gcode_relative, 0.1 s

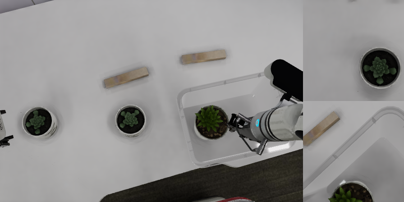R 234 -197 158, 13 9 -99, -66 -74 -15, 21. L 381 331 114, 23 -20 -95, -97 -7 -22, 57. Camera 152 25 986, 23 -6 -97, -23 -97 0

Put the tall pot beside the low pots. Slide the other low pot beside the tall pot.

T1 G91 G1 X-1.5 Y6.9 Z0.6 A0.8 B-0.3 C-1.6 S22.3
T2 G91 G1 X0.0 Y0.0 Z0.0 A0.0 B0.0 C0.0 S55.9
